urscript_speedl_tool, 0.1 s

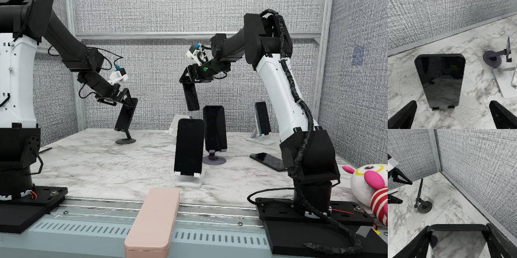R -24 21 1003, -73 38 57, 62 3 78, 73. L -284 111 954, 47 64 61, 82 -5 -57, 98. Camera 276, 0 22 98, 100 0 0

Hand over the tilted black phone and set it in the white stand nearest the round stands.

speedl(in_tool([0.040, -0.096, -0.056, 0.33, 0.24, -0.15]), a=5) # right
rq_move(93) # right
speedl(in_tool([0.010, 0.078, -0.012, -0.28, 0.13, 0.17]), a=5) # left
rq_move(0) # left
